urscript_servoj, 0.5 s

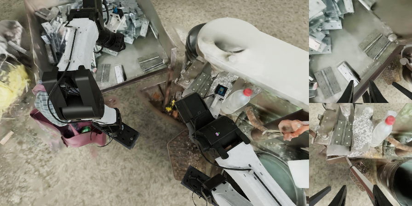R joints 62 67 62 -66 35 53, 196 -67 201, 63 -3 -78, 3 -100 7, 43. L joints 36 80 70 -59 19 23, 284 368 183, 47 -6 -88, 12 -98 13, 26. Camera -46 -4 756, 30 19 -93, 53 -85 0
servoj([1.0771, 1.1697, 1.0797, -1.1506, 0.6073, 0.9204]) # right
rq_move(139) # right
servoj([0.6277, 1.3939, 1.2259, -1.0299, 0.3374, 0.4094]) # left
rq_move(186) # left

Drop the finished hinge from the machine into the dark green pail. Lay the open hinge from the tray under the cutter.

servoj([1.0335, 1.4448, 0.9593, -0.6187, 0.7116, 0.8942]) # right
rq_move(182) # right
servoj([0.9331, 1.2259, 0.8330, -0.6869, 0.2698, 0.4014]) # left
rq_move(178) # left
